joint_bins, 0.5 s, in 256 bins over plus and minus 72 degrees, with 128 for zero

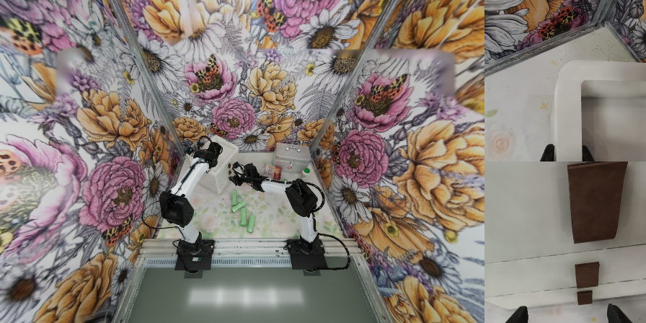R joints 42 117 75 14 -15 -1, 398 109 135, 47 76 -45, 82 -57 -10, 61. L joints -17 98 97 -69 -45 -71, 388 311 263, 44 60 -67, 86 -50 11, 17. Camera -128 55 901, 65 -1 -76, -1 -100 1

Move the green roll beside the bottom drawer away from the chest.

144 138 168 58 151 171 169 128 128 128 128 128 128 8
